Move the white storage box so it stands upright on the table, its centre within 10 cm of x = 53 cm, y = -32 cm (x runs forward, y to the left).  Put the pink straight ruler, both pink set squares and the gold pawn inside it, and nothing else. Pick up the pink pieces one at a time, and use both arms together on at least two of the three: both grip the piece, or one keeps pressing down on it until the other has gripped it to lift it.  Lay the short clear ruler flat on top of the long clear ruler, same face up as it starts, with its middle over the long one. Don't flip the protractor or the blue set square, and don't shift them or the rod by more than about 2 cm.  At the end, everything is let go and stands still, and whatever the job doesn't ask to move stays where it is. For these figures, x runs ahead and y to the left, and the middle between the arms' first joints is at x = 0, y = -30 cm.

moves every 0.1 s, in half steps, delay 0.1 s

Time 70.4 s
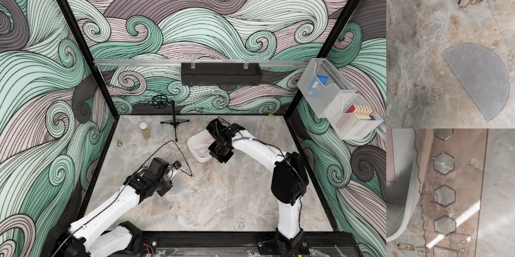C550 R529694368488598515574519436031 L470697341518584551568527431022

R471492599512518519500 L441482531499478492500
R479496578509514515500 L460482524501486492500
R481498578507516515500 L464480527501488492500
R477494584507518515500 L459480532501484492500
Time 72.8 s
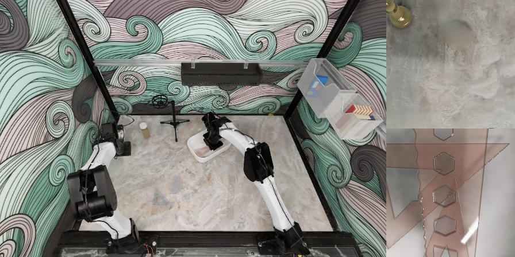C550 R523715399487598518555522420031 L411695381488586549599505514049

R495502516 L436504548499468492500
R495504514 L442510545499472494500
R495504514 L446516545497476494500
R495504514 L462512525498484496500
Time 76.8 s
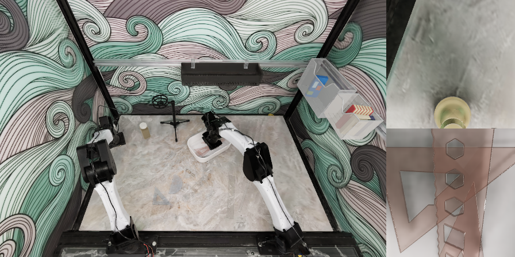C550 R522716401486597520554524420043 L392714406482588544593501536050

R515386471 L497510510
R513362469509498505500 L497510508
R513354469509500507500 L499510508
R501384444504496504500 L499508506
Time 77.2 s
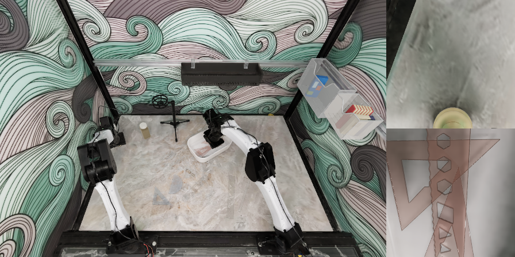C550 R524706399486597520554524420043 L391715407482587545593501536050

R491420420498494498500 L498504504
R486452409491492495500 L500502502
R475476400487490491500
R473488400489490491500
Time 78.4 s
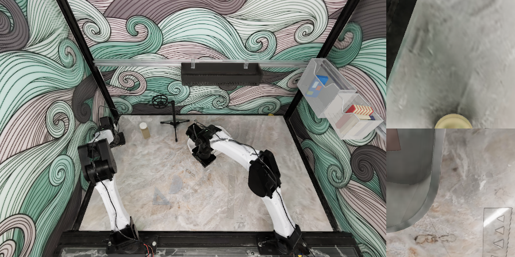C550 R511702364493600506566509426048 L391716408482587545594501535041

R488492409491494489500 L502504500500500498495
R493492416491494489500 L502502500500500498495
R502492432493496491500 L502502500500500500495
R509502447495498492500 L502502500500500500495
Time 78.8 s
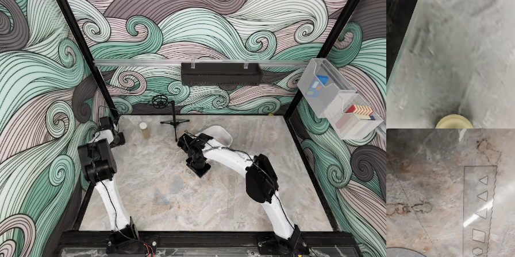C550 R505704352497600502570504429048 L391716408482587545593501535034

R514508459495500494500 L502502500500500500495
R513506469 L502502500500500498495
R506500475 L502502500500500498495
R502494478 L502502500500500498495
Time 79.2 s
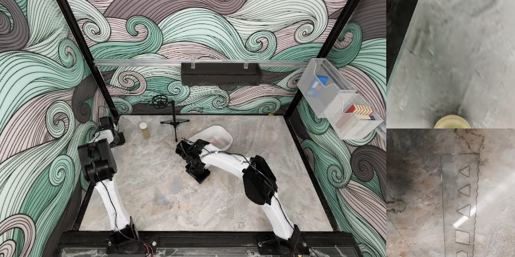C550 R506709347501600499570498429048 L390716408482587545593501535028

R500490480502498502500 L502502500500500498495
R502488480 L502502498500500500495
R504490480 L502502498500500500495
R506494477 L502502498500500500495
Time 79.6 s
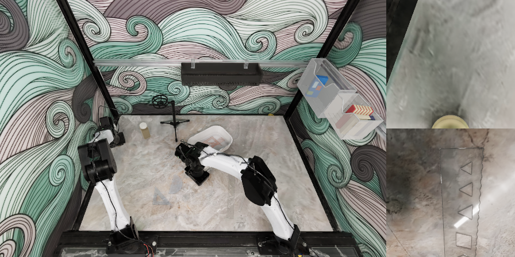C550 R505711346500600499570499429048 L390716408482587546593501535025

R506488479 L502502498500500500508
R506482481
R509480483 L502502498
R511478485 L502502498
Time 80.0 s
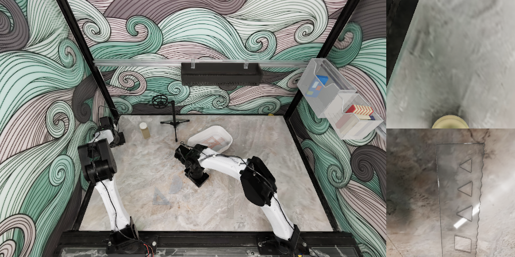C550 R505713345500600499570499429048 L390716408482587546593501535024

R511478485 L504502498
R511476485 L504502498
R511476485 L504502498
R511476485 L504502498
R511476485 L504502498
R511476485 L502502498
R509478485 L502502496
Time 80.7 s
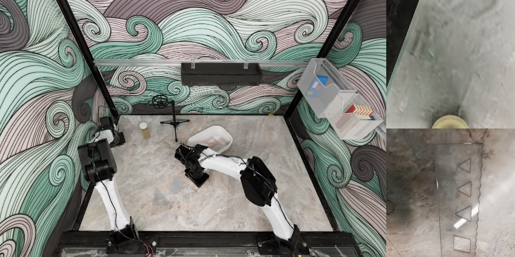C550 R505713345500600499570500429048 L390716408482587546593501535024

R507484489 L504502496
R507494491 L502502496
R509504493495500494500 L502502496
R510504495495500494500 L502504496
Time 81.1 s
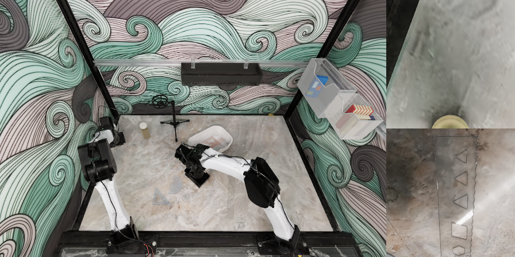C550 R505710344498600500571501429048 L390716408482587546593501535024

R508504495 L502504496
R506504497 L502504496
R504504498 L502504496
R502504500 L504504496
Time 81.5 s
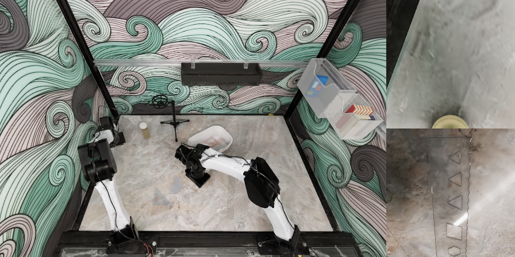C550 R506710343500600500571500429048 L390716408482587546593501535024

R502504500 L502504496
R502504500 L502504496
R502504500 L504504496
R502504500 L504504496
R502504500 L504504496
R500504500 L502504496
R500506500 L504504496
R500506502 L502502496
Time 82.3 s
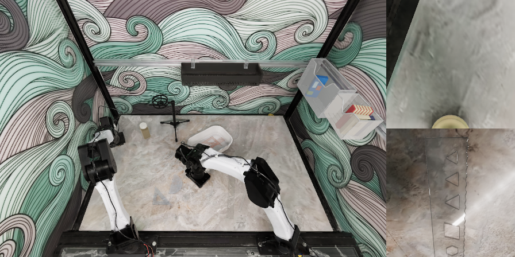C550 R506710343500600499571499429048 L390716408482587546593501535025

R500506502 L502502496
R496522500500498500505 L502502498
R492538499502496502505 L502502498
R492548499 L502502496
R494554497 L502502496
R494548499 L502502496
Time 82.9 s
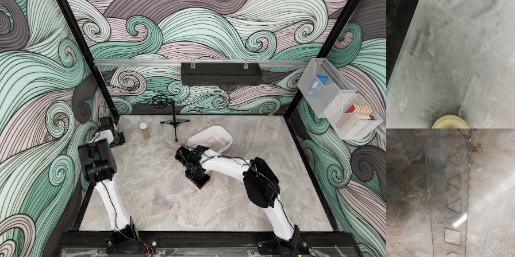C550 R505712343499600500571500430052 L390716408482587546593501535025

R494548501 L502502496
R498546500 L502502496
R500544498 L502502496
R502544498 L502502496
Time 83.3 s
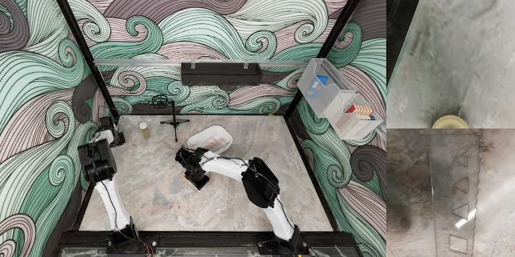C550 R504715343498600501571502430052 L390716408481587546593501535025

R504542496 L502502496
R506542495495498494500 L502502496
R505542493495498494500 L502502496
R507544493495498494500 L502502496
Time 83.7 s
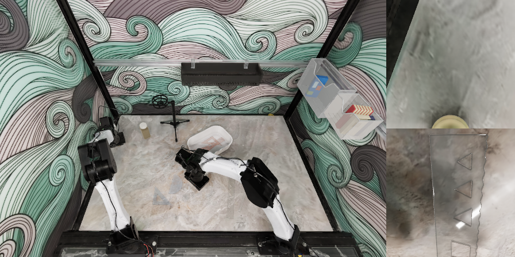C550 R504716343498600501571503430052 L390716408481587546593501535025

R507546493495498492500 L502502496
R509548491493498493500 L502502496
R509550491493498491500 L502502496
R509544491495498492500 L502502496
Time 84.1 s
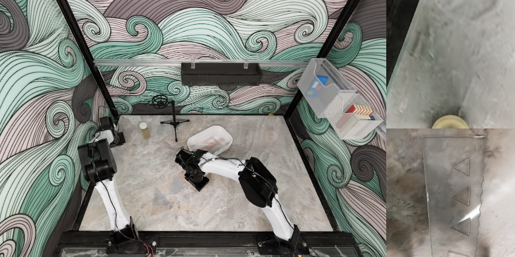C550 R505719343499600500571501430052 L390716408481587546593501535025

R507538493495498494500 L502502496
R505532493495498494500 L502502496
R505530493495498494500 L502502496
R505530493495498494500 L502502496
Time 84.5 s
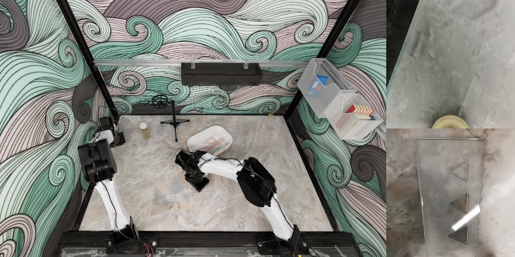C550 R505720343500600499571500430052 L390716408481587546593501535025

R505528493 L502502496
R505528493 L502502496
R505528493 L502502496
R505528493 L502502496
R505528493 L502502496
R505528493 L502502496
R505528493 L502502496
R505528493 L502502496
R505528493 L502500496
R506528495
R505528493
R505528493
R505528493
R505528493498498496495
R506528495498498496495
R507528493495498494495
R507528491495498494495
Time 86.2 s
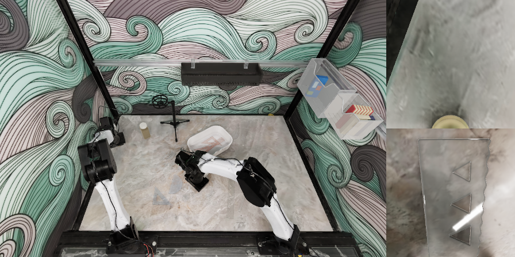C550 R505721343500600500571500430048 L390716408482587546593501535025

R507528491495498494495
R507530491495498494495
R509530491495498494495
R509530491495498494495
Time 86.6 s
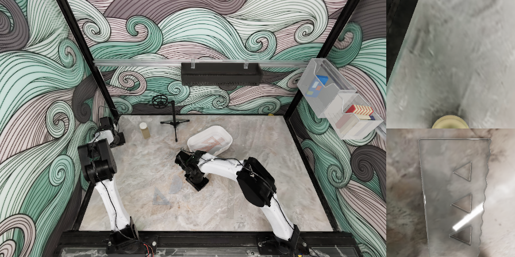C550 R505721343500600500571500430041 L391716408482587546593501535025

R509530491495498494495
R509530491495498494495
R509530491495498494495
R509530491495498494495
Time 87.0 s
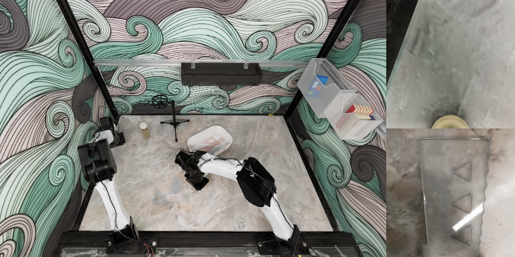C550 R505721343500600500571500430035 L391716408482587546593501535025

R509530491495498494495
R509530491495500494495
R509530491495500494495
R509530491495498494495
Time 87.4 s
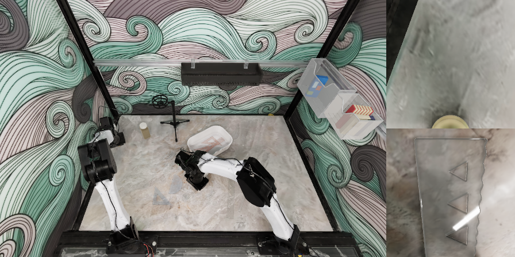C550 R505721343500600500571500430031 L391716408482587546593501535025

R509530491495498494495
R509530491495498494508
R506496495498498496500 L503476494500506500500
R500462500498498498500 L507454485500514500500
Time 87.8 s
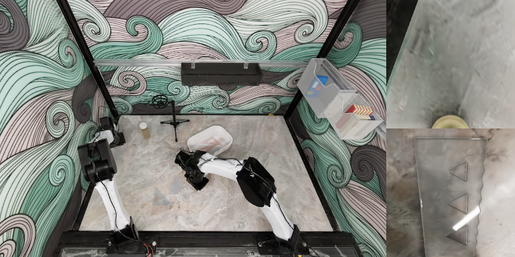C550 R505721343500600500571500430030 L391716408482587546594501535025

R508434499 L522414474500526500500
R516412497500494500500 L530374473506534501500
R541430488500484500500 L547366490514538503500
R561444481500474500500 L565382504518538504500
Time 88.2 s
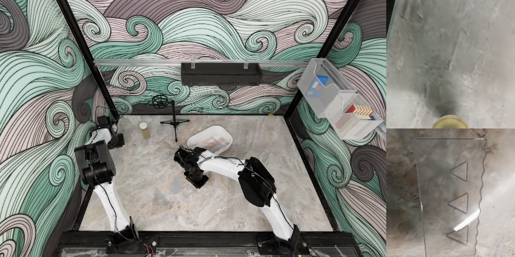C550 R505715343501600499572498431030 L395709400488591540597501526025

R570454480500468502500 L577414511514538503500
R573468485502466504500 L592448514510536501500
R567478488503466506500 L598460519510534501500
R563482490505464508500 L596460522514530501500
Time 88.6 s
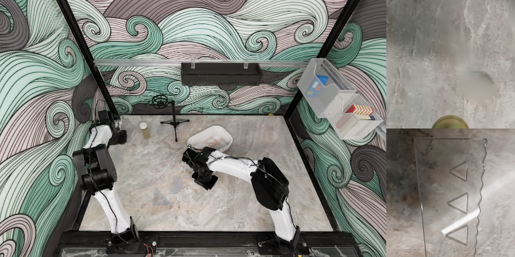C550 R516711338504600496581495442030 L406699398496591542600500510025

R536480499505472510500 L565454526518522502500
R536478499507472509500 L563450529520520502500
R540480498507470511500 L569450532520522502500
R557484491505468510500 L583450531520524502500
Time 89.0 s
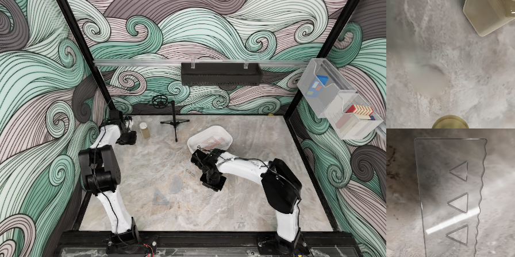C550 R525711336504600496588494454031 L418699397501591541600499498025

R540480498507474509500 L567452530520520502500
R536482499507474509500 L569452530520522500500
R540486496507470509500 L571452528520522500500
R557488489505466508500 L583452529520524500500
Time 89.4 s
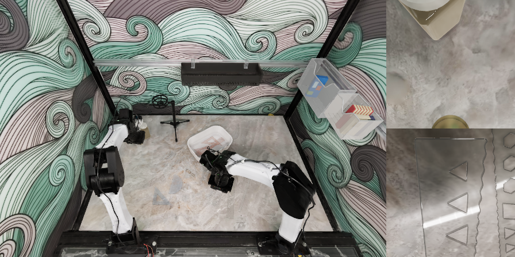C550 R533711334504600496594495465031 L430697398506591541599499487025

R542484496505474508500 L567454528520520500500
R532490499507474509500 L573454530520520498500
R528502498507474507500 L575454529520520498500
R539512492505472508500 L585452531520524498500
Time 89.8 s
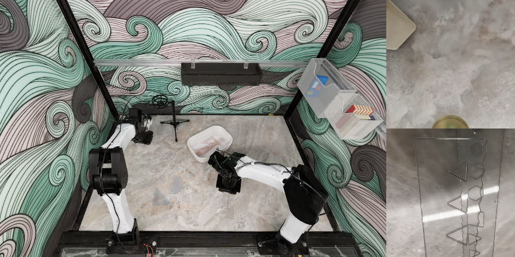C550 R541711332503600496597496477031 L441697397510591539597499477025

R526504500507480507500 L569450532522520498500
R513508507507486509500 L575448535522520496500
R499514510509492509500 L578446539524520496500
R501526508507494507500 L590444542524524496500
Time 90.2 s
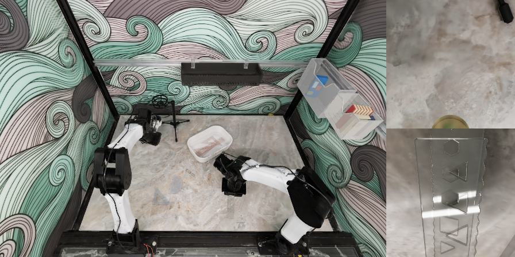C550 R546714330504600496599496486031 L452697396514592537595499468025

R501520508507498507500 L574450542524520496500
R499514510507498507500 L578458539522520494500
R497512510505500506500 L582466539518520494500
R497512508505500506500 L594468540518524494500
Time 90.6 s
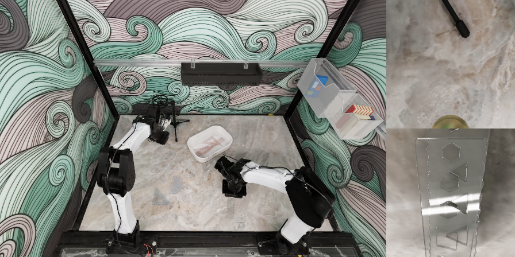C550 R546717330502600497599497487031 L463693396518591538591500458025

R499510506 L578472541518520494500
R500510504 L581480535516522495500
R500510504 L585482533513522493500
R500512504 L598480537513524493500
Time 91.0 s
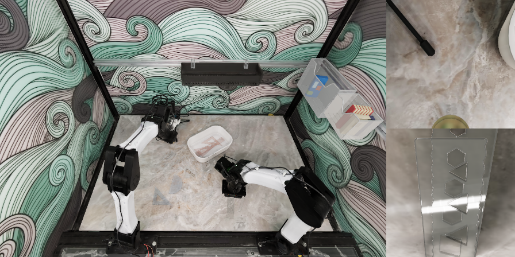C550 R546718331501600498599499487031 L474692397522590537586500449025

R502510502 L579478535513520493500
R502510502 L587480530513522493500
R502508502 L589482530513522493500
R502508502 L601482533513524493500
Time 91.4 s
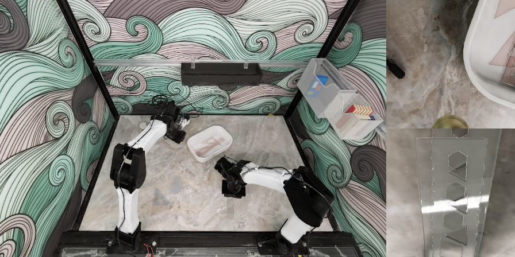C550 R546719331501600498599499487031 L485692397526590534581499441025

R502508502 L583484531513520493500
R502506502 L589486526513522491500
R502508502 L591486526511522491500
R502508502 L603484531513524491500
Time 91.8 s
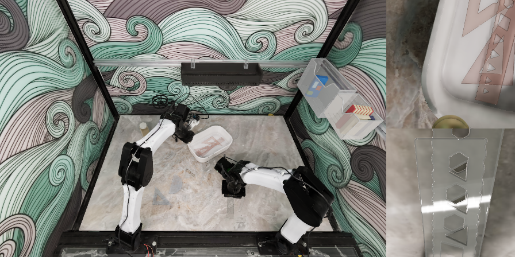C550 R546720331501600498599499487031 L496693398529590531574499433025

R502506502 L583484531513520491500
R504506500 L588492520511522491500
R504506500 L592494522509524491500
R504506500 L607498527511528491500
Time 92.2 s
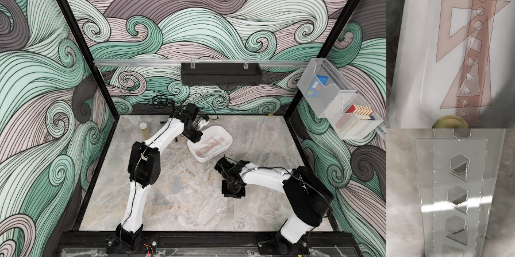C550 R546720331501600499599499487031 L508693399532590529568500426025

R504506500 L582498523511522491500
R504506500 L566526516507516491500
R504506500 L550546520507510491500
R506504497 L543544528509506491500
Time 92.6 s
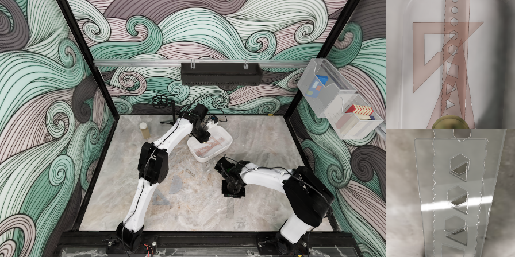C550 R546720331500600499599499487031 L518696399535590526560499420025

R506506497 L537554533511504491500
R506504497 L535552535513504489500
R506506497 L533546537515504489500
R506504497 L534538539515504489500
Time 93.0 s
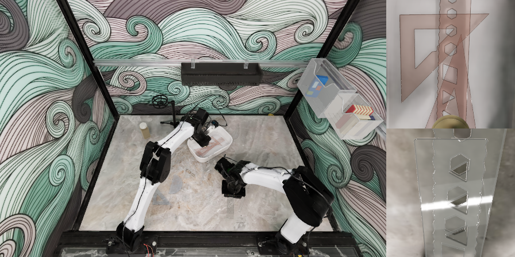C550 R546720331500600498599500487031 L518705399534591524560498420025

R506504497 L533524537515504489500
R506504497 L531520535515504489500
R506504497 L529516532515504489500
R506504497 L529518530513504489500
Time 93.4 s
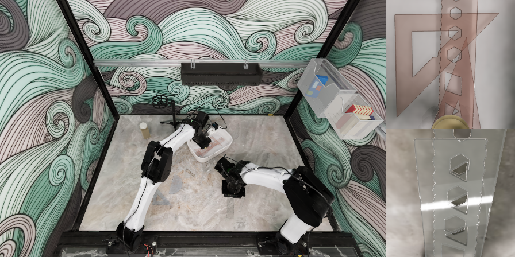C550 R546720331500600498599500487031 L519710400535591524560499420025

R506504497 L529520530513504489500
R506506497 L529518530513504489500
R506504497 L529520528513504489500
R506504497 L528516526511504491500
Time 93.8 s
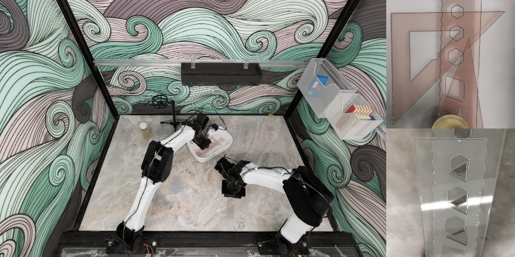C550 R546720331500600498599500487031 L519713401535590525560499420025

R506504497 L528510526511504491500
R506504497 L528504526511504491500
R506504497 L527504528511502491500
R506504497 L527504528511502491500
R506504497 L527504528511502491500
R506504497 L526504526511502491500
R506504497 L526504526511502491500
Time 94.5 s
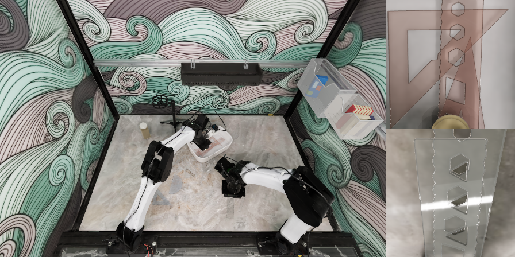C550 R546720331500600498599500487031 L519714401535590525560499420025

R506504497 L524504524511502491500
R506504497 L522502520509502493500
R506504497 L520502518507502493500
R506504497 L520502516507502493500
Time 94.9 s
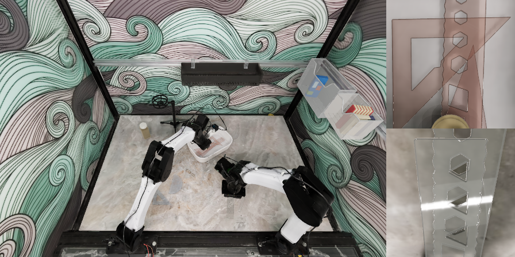C550 R546720331500600498599500487031 L520714402536589527560500420025

R506504497 L520502516507502493500
R506504497 L520504516507502493500
R506504497 L520502516507502493500
R506504497 L520504516507502493500
R506504497 L519504514507502493500
R506504497 L519504514507502493500
R506504497 L519504514507502493500
R506504497 L519504514505502493500
R506506497 L517504515505502493500
R506504497 L517502513506502495500
R506504497 L515502511506502495500
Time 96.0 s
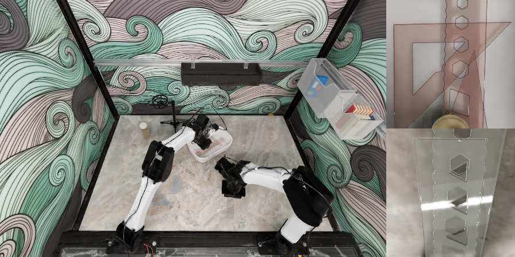C550 R546720331500600498599500487031 L521714403537589528560500420025

R506504497 L515504511506502495500
R506504497 L515504511504502496500
R506504497 L515502509504502496500
R506504497 L513502509504502496500
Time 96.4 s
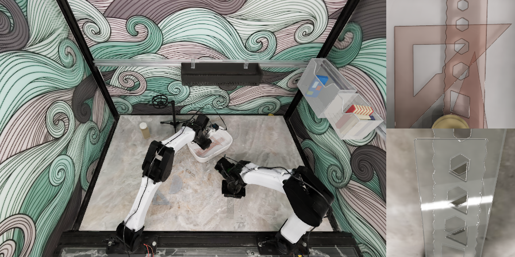C550 R546720331500600498599500487031 L521714403537589528560500420025

R506504497500500498514 L513502509504502496517
R506502497500500498513 L513502509504502496517
R506502497500500498508 L513500509504502496510
R508502497 L515494509506502495500
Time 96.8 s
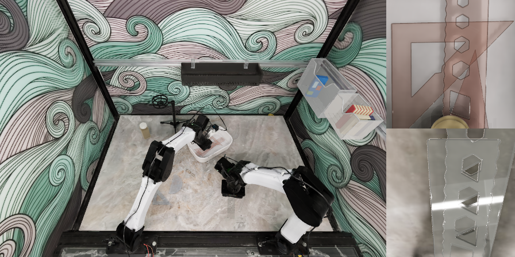C550 R545720332499600499599501487043 L521715403537589527560500420040

R508500497 L508460503506502495500
R508500497 L504430498506502495500
R508500497 L499406492506502495500
R508462497 L497366486509502493500
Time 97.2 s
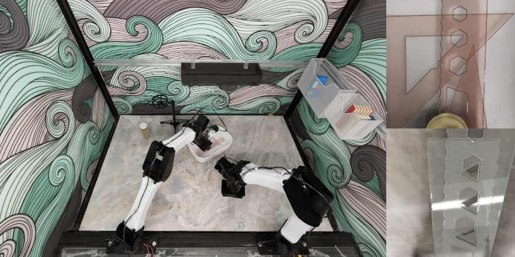C550 R545720332499600499599501487043 L520716401536590525560499420040

R508424497 L492326483513502491500
R506424499 L499336490515502489500
R517404507 L485346471515502489500
R536398503 L467372447511502493500
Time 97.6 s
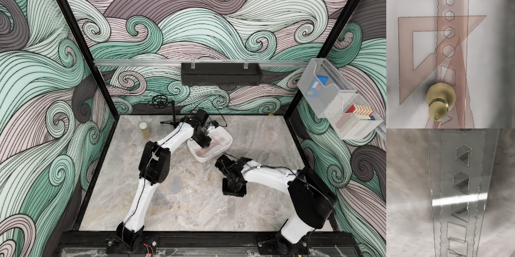C550 R546714331501600497599499487043 L519702399536589526560499420040

R546408500 L458404435506502495500
R540424498 L467420449508502495500
R532446495 L479436468509502493500
R526458496 L486452477507502493500
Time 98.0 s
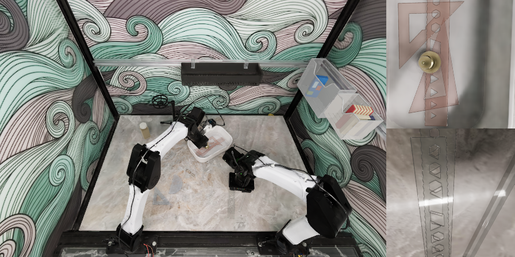C550 R552703331500600498599499485043 L513691389537589526559499419040

R518460502 L490454483509502493500
R513460507506496503500 L493450491511502493500
R511462509506496503500 L491444493513502491500
R509462507506498503500 L493442495513502491500
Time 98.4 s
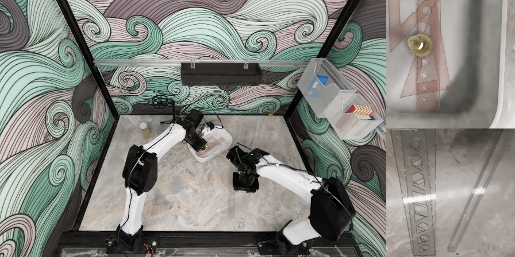C550 R555700330502600495599497486043 L511692385536590524559498419040

R507462507508498503500 L491444493513500491500
R507464507509498505500 L494446497513500491500
R503468510509498505500 L496450500513500493500
R501472510509498505500 L499452506513500491500
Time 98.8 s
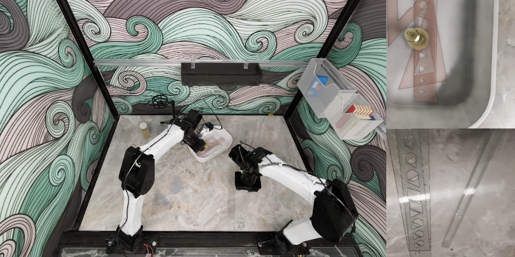C550 R557699330502600495599497487043 L510690382536590524559498419040

R497474508508498503500 L501454508513500493500
R497476508508500503500 L501454508513500493500
R495474509508500503500 L501454510513500493500
R495476510509500505500 L501454510513500493500
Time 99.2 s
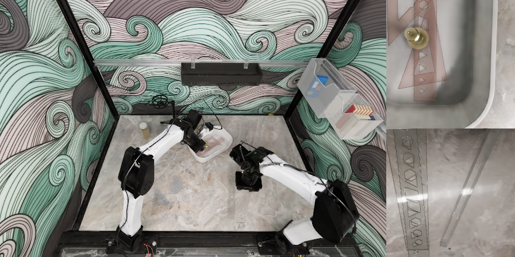C550 R558698330502600495599497487043 L510690382536590524559498419040

R495474510509500505500 L501454510513500493500
R495476510509500505500 L501454508513500493500
R495476510509500505500 L501454510513500493500
R495476510509500505500 L501458508511500493500
R495476510509500505500 L499466508509500493500
R495476510509500505500 L499470506508500495500
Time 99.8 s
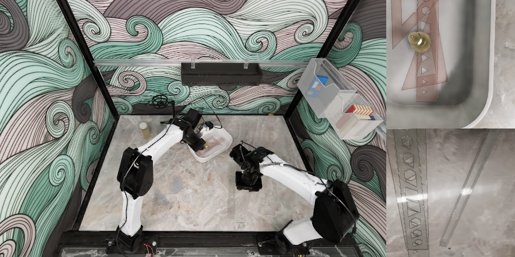C550 R558698330502600495599497487043 L510688383537589526559499419040

R495478509508500503500 L499472506508500495500
R498486504 L499470506508500495500
R500494500 L499470506508500495500
L499470506508500495500
